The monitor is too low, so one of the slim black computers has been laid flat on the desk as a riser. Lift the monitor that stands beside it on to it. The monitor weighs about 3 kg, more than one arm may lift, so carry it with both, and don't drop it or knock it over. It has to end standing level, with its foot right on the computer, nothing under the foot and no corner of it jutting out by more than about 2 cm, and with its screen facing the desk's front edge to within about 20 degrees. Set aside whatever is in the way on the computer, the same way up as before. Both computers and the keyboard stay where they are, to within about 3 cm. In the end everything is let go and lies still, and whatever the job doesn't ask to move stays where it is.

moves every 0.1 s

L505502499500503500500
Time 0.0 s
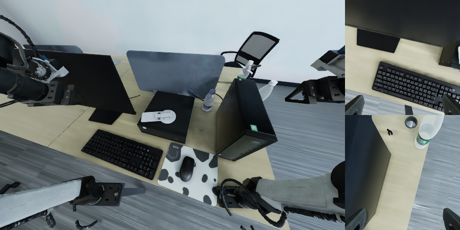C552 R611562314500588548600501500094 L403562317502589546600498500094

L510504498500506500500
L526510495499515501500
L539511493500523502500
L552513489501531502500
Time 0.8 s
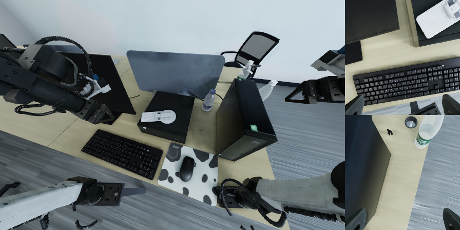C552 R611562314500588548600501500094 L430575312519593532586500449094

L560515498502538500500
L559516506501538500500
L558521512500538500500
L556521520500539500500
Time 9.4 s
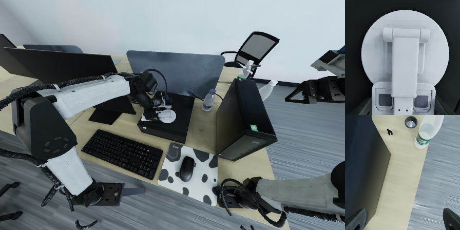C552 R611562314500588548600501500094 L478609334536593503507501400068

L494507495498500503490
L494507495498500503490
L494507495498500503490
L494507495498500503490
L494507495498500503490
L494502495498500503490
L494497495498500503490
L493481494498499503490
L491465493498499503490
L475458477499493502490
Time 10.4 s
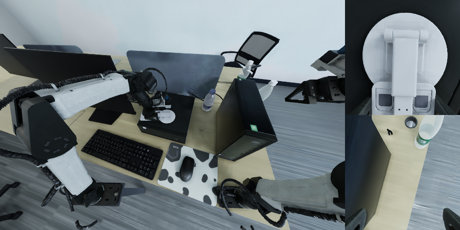C552 R611562314500588548600501500094 L477607333534594502507499400068

L462456462500487501490
L445465444500481500490
L436466440502477499490
L429475448504473499490
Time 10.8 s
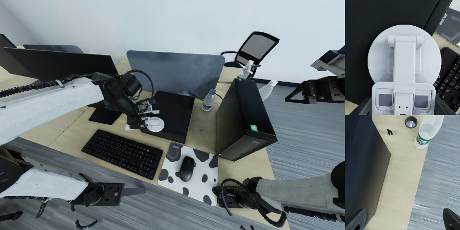C552 R611562314500588548600501500094 L461601315532595504524496403068

L428483458505471499490
L424491470504470499490
L421496478504470499490
L417500487503471500490
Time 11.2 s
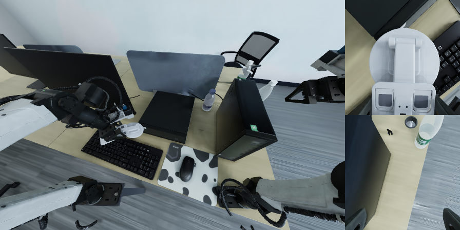C552 R611562314500588548600501500094 L435601305528594517556498417068

L418503491503474500490
L420504496503478500490
L424505499504481500490
L428504503505483500490
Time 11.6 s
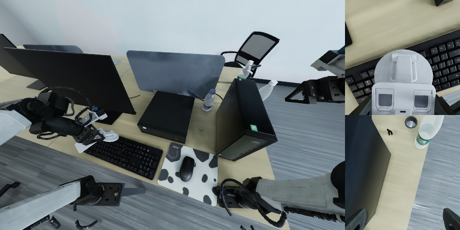C552 R611562314500588548600501500094 L405605303519595523582497442068

L430507507505484499490
L432508512505486500490
L431505519508486502490
L431501527510488504490
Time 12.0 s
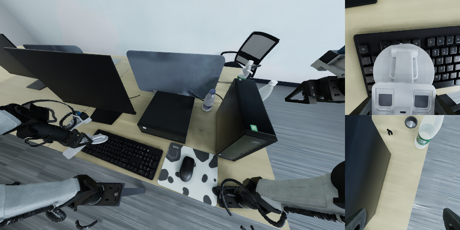C552 R611562314500588548600501500094 L386613301521596520592487463068

L422500535512487509490
L421501537512487510490
L424502534511487510490
L436506529509489509490
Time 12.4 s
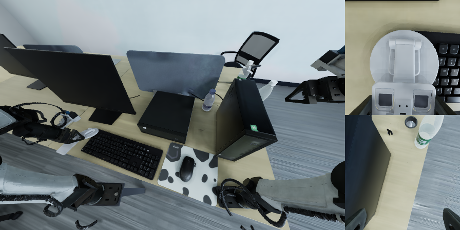C552 R611562314500588548600501500094 L366619308515595526597491476068

L447510524508491508490
L464512517507494507490
L474511513506496506490
L481510510506497506490
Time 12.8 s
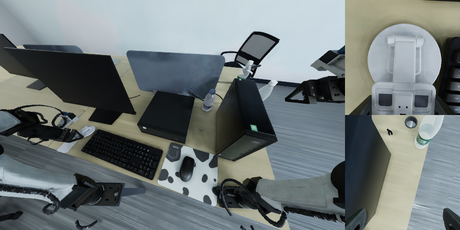C552 R611562314500588548600501500094 L357626312510595530598495481068

L487513506504498504490
L490513504503498503490
L491511503503498503490
L491506503503498503490
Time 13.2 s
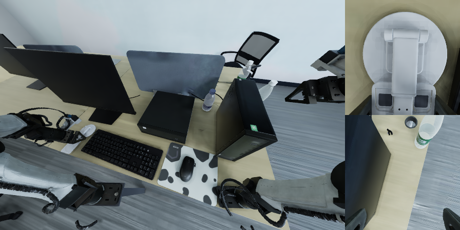C552 R611562314500588548600501500094 L357631312509595531598497481068

L492502503503498502490
L492499503502498502490
L493498502502498502490
L493497501
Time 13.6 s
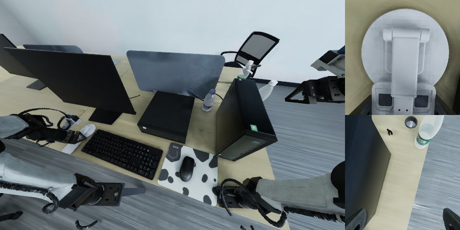C552 R611562314500588548600501500094 L356632313508595532598498481068

L494497501
L494497501
L494497501
L494497500
L494497500
L494497500
L494497500
L494497500
L495497500
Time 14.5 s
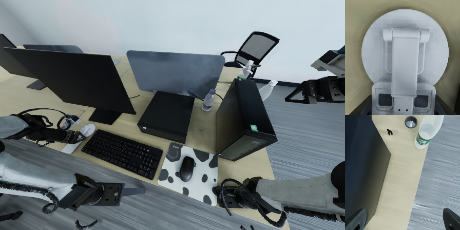C552 R611562314500588548600501500094 L355632313508594532598498482068

L496497501
L498497501
L498497501
L498497501
L498497501
L498497501
L498497501
L498497501
L498497501
L499497501
L499497501
L499497501
L499497501
R493499501501499501465 L499497501501500500518
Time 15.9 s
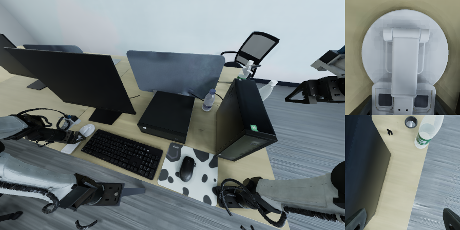C552 R611562314500588548600501500086 L355632313507594532598498483071

R487498503502497502465 L499497501501500500518
R468494506505493505482 L499497501501500500513
R449489509509489507500 L500497502
R428483512514485510500 L500492502
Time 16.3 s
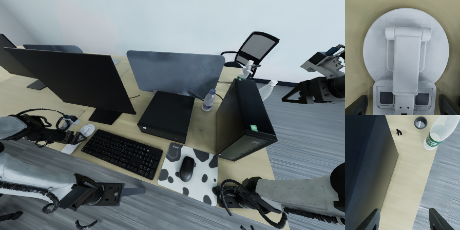C552 R602563316492587549600505507060 L355632312507594532599498483086

R417476513518484512500 L500487503
R413475515519483514500 L500472503
R413476517519483516500 L499456504
R414480518519484517500 L495448508505495490500
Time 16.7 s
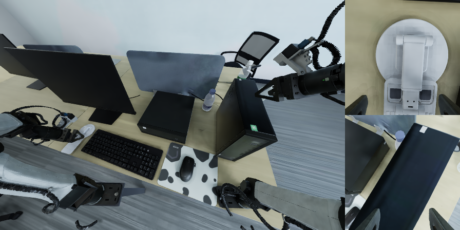C552 R575559319472577557595514529060 L352626314506594534599500484086

R415481519519485517500 L493445512509490480500
R416481519520485517500 L491459515512485470500
R417478520521485517500 L496480516511484461500
R418478521521485518500 L503495517511484455500
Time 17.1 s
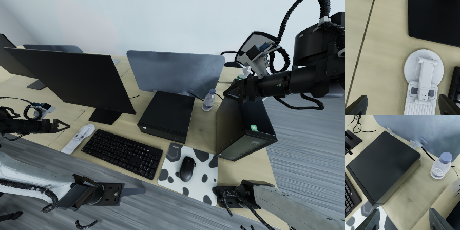C552 R547560323450565557584522549060 L342613320516586549599483498086

R419477522522485518500 L504495519513483454500
R419476523522485519500 L501488522515482456500
R418474522523485519500 L497484524516482457500
R417473523523485520500 L494485526517482457500
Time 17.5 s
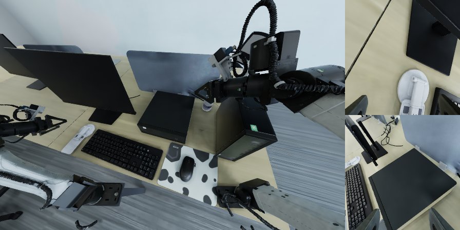C552 R521560327431548554570524567060 L336612326533568566585448510086

R416476524522484520500 L493487527517482456500
R416479524521484519500 L492489526518481456500
R417478522522484520500 L489490527518481456500
R416475519523483521500 L483491528519480458500
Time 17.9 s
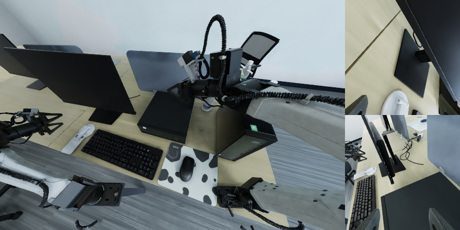C552 R494562334416530546553523582060 L331611333539542582556418515086

R416474516523482521500 L480495528520480459500
R421472513522482520500 L479499526519482461500
R425463512522483521500 L475492526520483466500
R438456508522485520500 L472480527521485474500
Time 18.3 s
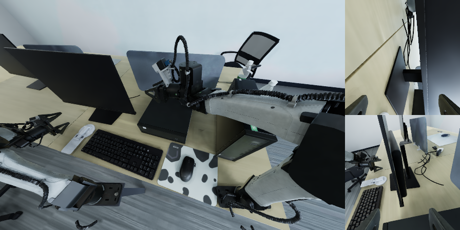C552 R469566340407514533536518592060 L327616339532521592522404515086

R448456504520487519500 L475479525521486475500
R464463500515490515500 L484484520518489476500
R474470498512492512500 L491491516516491477500
R485475496508495509500 L499492511514493481500
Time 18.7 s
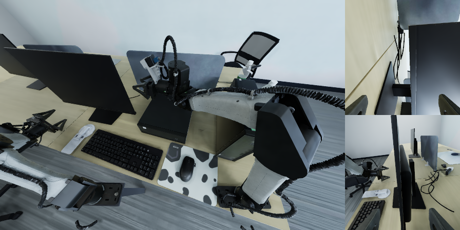C552 R458561342403501526526510596060 L319615342524508597507400507086

R490478496506496507500 L503489507512495487500
R493481495505497505500 L506487506510497493500
R493483496504498505500 L506487506507498498500
R494485496504498504500 L504491505505499501500
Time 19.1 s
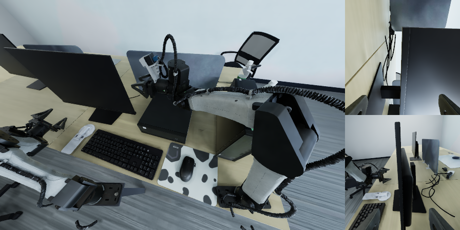C552 R458559341403499525525509596060 L320612343523499597497400500086

R494486496504498504500 L503498505503498501500
R494486496503498504500 L502502505
R494486496503498504500 L502504505
R494486496503498504500 L502505505
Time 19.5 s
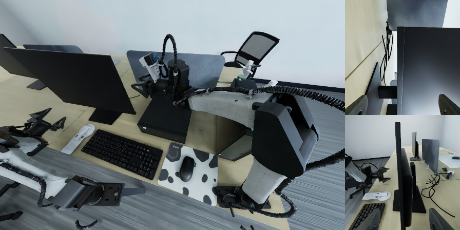C552 R458559341403499525525509596060 L320610343523498597496400499086

R494486496503498504500 L502506505
R494486496503498504500 L502506505
R495488497503498504500 L502506505
R496492498502499503500 L502506505
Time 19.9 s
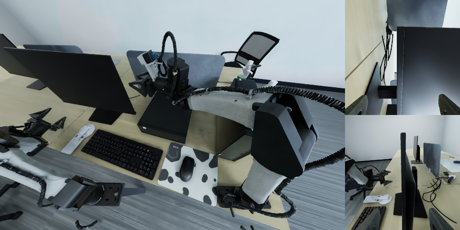C552 R456556340403495523523507597060 L320610343523498597497400498086

R498498500 L502507505
L502507504
L501507503
L500505501
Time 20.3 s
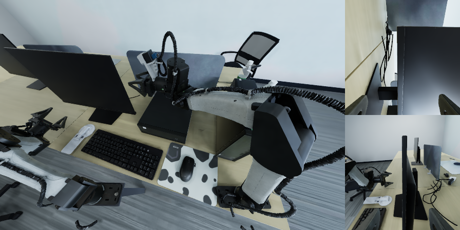C552 R456555340403494523523507597060 L321610344522497597497400498086

L499505501
L500505501
L500505501
L500505501
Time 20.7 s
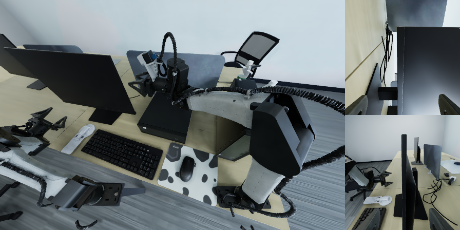C552 R456556340403495523523507597060 L320610344522497597497400498086

L500505501
L500505501
L500505501
L500503501
hold
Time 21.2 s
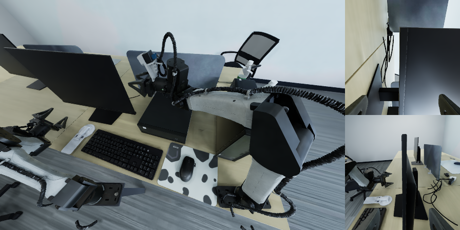C552 R456556340403495523523507597060 L320612344521497598497400498086

hold
hold
R498499501500500500490 L501501502500500501460
R496499501500500500490 L501502503500500501460
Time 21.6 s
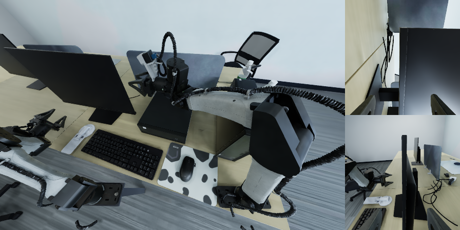C552 R456555341403494523523507597053 L320612344521497598497400498057

R490499502500500499494 L502506507500500501460
R485501503 L503509511500500501460
R479503505 L503512515500500501464
R476507508498501498500 L503511518501500502486
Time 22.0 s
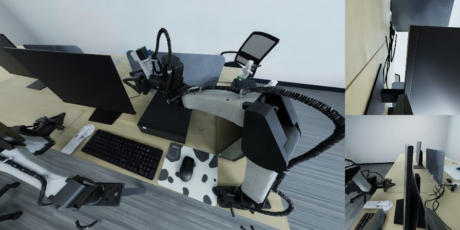C552 R450552340402491520520505598050 L323616347522498598494400499000

R474510510497502497500 L501508521501500503500
R474512511496503496500 L500504523502500505500
R475511511496503496500 L500499528502499505500
R476510511496503496500 L500498532502499504500
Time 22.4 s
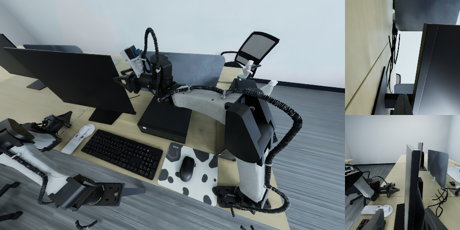C552 R441551342402490519519505598050 L325620355523498597495400499000

R479511512496504495500 L501497535501499503500
R481513512496504495500 L501497536
R484514511496504495500 L500498533
R485515510496503495500 L498498530
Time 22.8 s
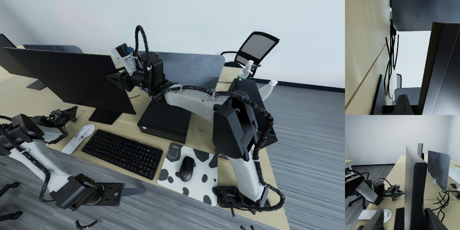C552 R434550344403490520520505598050 L328619366524497597498400497000

R488515509496503495500 L496499525
R490515508497503495500 L495500521
R494514507497503495500 L495499515
R496514507497503495500 L495499511
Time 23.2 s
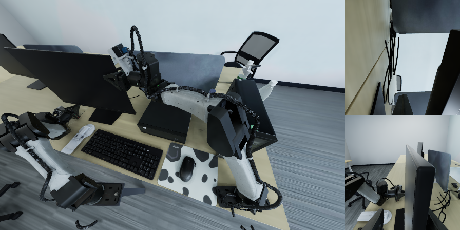C552 R431551345403491520520506598050 L329620371523497597497400498000

R498513506497503495500 L494498507
R499513506497502496500 L494498505
R499513505498502496500 L495498504
R499513505498502496500 L495497503
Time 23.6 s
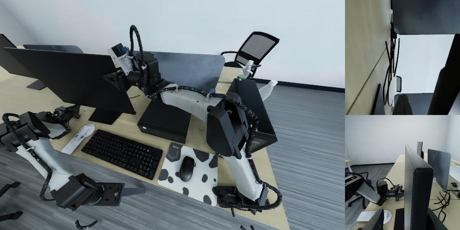C552 R431551345403491521520506598050 L328620372522498598497400498000

R499513505498502496500 L495497503
R499512505498502496500 L496497503
R499512504498502496500 L495497503
R499512504498502496500 L496497503
R500513504498502496500 L496497503
R500513504498502496500 L496497503
R500513505498502496500 L496497503
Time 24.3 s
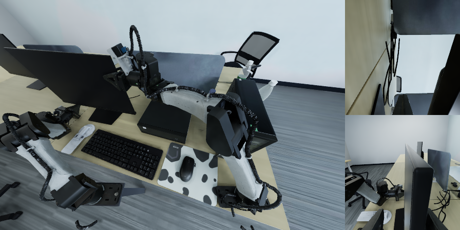C552 R431551345403491521520506598050 L328620372522498598497400499000

R499513504498502496500 L496497503
R499513504498502496500 L496497503
R500513504498502496500 L497498502
R500513504498502496500
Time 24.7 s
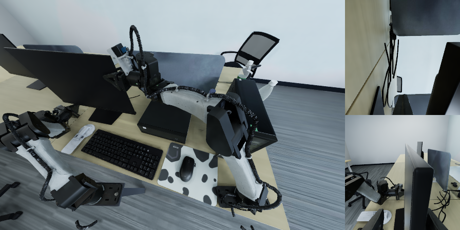C552 R431551345403491521520506598050 L327619373522498598498400498000

R500512504498502496500
R500512504498502496500
R499513504498502496500
R499513504498502496500
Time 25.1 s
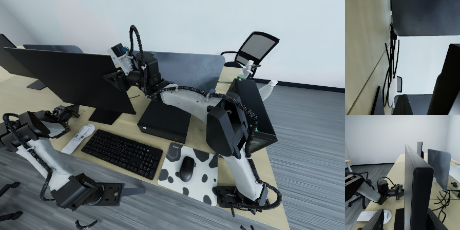C552 R431551345403491521520506598050 L327619373522498598497400499000

R500513505498502496500
R500512504498502496500
R500513504498502496500
R500513504498502496500
R500513504498502496500
R499513504498502496500
R500513504498502496460
R500512504498502496460
R500511504498502497469
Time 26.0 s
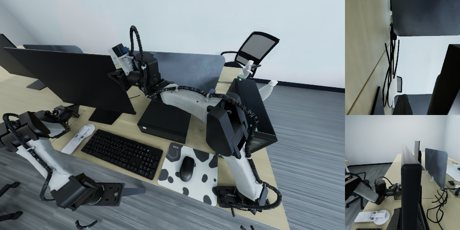C552 R431552346403492524523507597010 L327619373522498598498400499000

R499510501499500497488
R498510499499499497491
R498510499499499497491
R498510499499499497491
R499510499499499497491
R499510499499499497491
R498510499499499497491
R498510499499499497491
R499510499499499497491
R499510499499499497491
R501500497501499499491 L501493499503500502500
R504489494504499502491 L500487499505500503500
R508471490508499506491 L500476498508499505500
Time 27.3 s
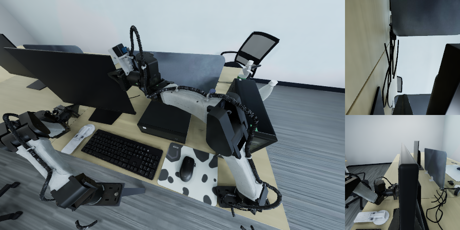C552 R431552347403492524524507597009 L327618373522497598499400498000

R512454486512499510491 L500466498512499506500
R517435482516499515491 L500457497514499507500
R522416477521499519491 L499450497516499508500
R526400473524499523491 L498444496518498510500
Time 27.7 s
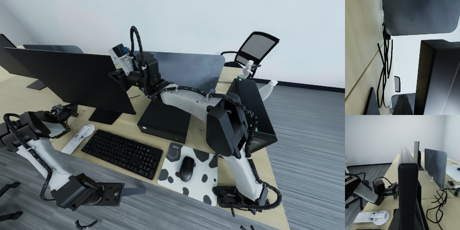C552 R431552346403492524524507597009 L328615373522493597499400493000

R530383470528499526491 L498434496521498513500
R533374467530499529491 L498429497522497515500
R535365465532499531491 L499423497522497516500
R535365465532499531491 L498424496521497516500
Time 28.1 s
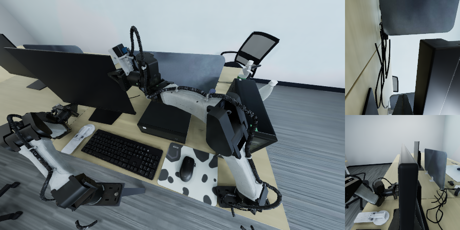C552 R431552346403492524524507597009 L328615373522490597498401490000

R535365465532499531491 L498424496521496516500
R535365465532499531491 L498424496521496517500
R535365465532499531491 L499424497521497517500
R535365465532499531491 L498425496521496517500
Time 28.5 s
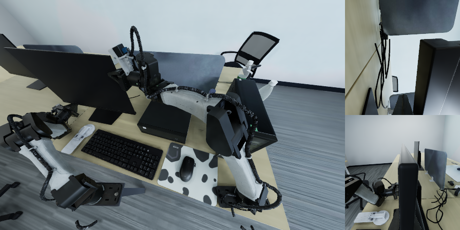C552 R431552346403492524523507597009 L328615373522490597498401490000

R535365465532499531491 L498424496521496517500
R535367466532500531492 L498425496520496516500
R535368467532500531491 L498425496520496517500
R535370467531500531491 L498424496520496517500
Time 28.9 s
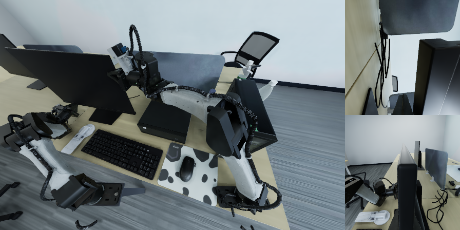C552 R431551346403492523523507597009 L328615373523489597497401490000

R535370467531500531491 L498424497521496517500
R535370467532500531491 L498419496522496518500
R535370467532500531491 L497414496523495519500
R535371467531500531491 L497409495524495520500
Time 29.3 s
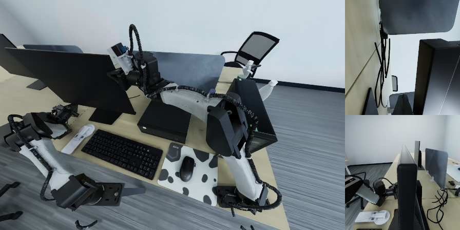C552 R431551346403492523523507597009 L328615373523489597497401490000

R535371467531500531491 L498404495525495522500
R535371467531500531491 L498405495525495522500
R535371467532500531491 L498405495525495522500
R535371467532500531491 L498405495525495522500
R535371467531500531491 L498405495525495522500
R535371468531500531491 L498405495525495522500
R535371467532500531491 L498406495525495521500
R535372467532500531491 L499409494525495521500
R535375466532499530491 L500415492523495520500
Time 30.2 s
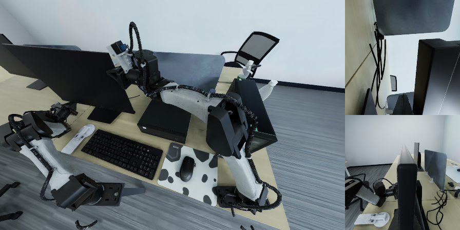C552 R431549346403491524524507597009 L327612374523487596498401488000

R535378466531499529491 L501420491522495520500
R534378466531499529491 L501422491522495520500
R534378466532499529491 L501422491522495520500
R534378466532499529491 L501421491522495520500
R534378466531499529491 L501421491522495520500
R535378466531499529491 L501422491522495520500
R535378466532499529491 L501421491522495520500
R534378466532499529491 L501421491522495520500
R536375465532499530491 L501422491522494520500
R537371463533499531491 L501422491522495520500
R539368462534499532491 L501421491522495520500
R541364461535499533491 L501421491522495520500
R541364461535499533491 L501422491522495520500
R540364461535499533491 L501422491522495520500
R540364461535499533491 L501422491522495520500
R541364461535499533491 L501422491522495520500
R540365461535499533491 L501422491522494520500
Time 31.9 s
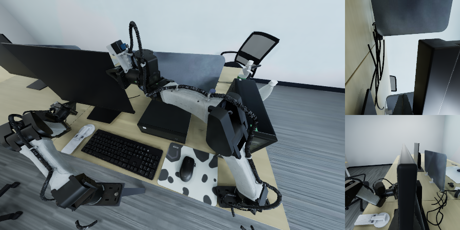C552 R431549346403490524524507597009 L327611374523486596498401486000

R540365461535499533491 L502424491521495520500
R540366461535499533491 L503428491520495520500
R540367461535500533491 L503430491519496519500
R540367461535500533491 L504431491519496519500
R540367461535500533491 L504431491519496519500
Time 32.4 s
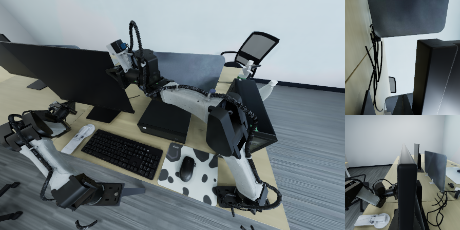C552 R431548346403490524524507597009 L327610374522485596499401485000

R540368461535500532491 L504431491519496519500
R540368461535500532491 L504431491519496519500
R540369461535500532491 L504432491519496519500
R540369461535500532491 L504433491518496519500
